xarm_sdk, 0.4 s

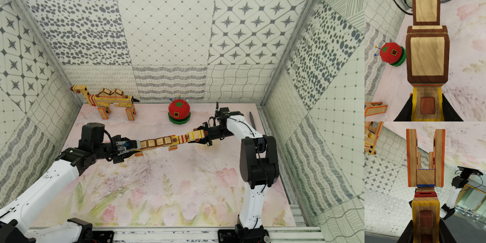R 358 -103 185, -11 97 -20, -86 -19 -47, 31. L 300 121 205, 44 -71 -55, -87 -18 -46, 31. Camera -107 -68 869, 63 0 -77, -1 -100 0
right.set_servo_cartesian([357.6, -102.6, 184.5, -112.8, 59.2, -13.6])
right.set_gripper_position(286)
left.set_servo_cartesian([299.7, 121.1, 204.6, -140.4, -43.9, -108.3])
left.set_gripper_position(290)

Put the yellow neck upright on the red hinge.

right.set_servo_cartesian([348.1, -86.7, 185.2, -109.5, 61.8, -8.6])
right.set_gripper_position(0)
left.set_servo_cartesian([293.9, 105.3, 216.1, -136.5, -46.7, -115.1])
left.set_gripper_position(0)
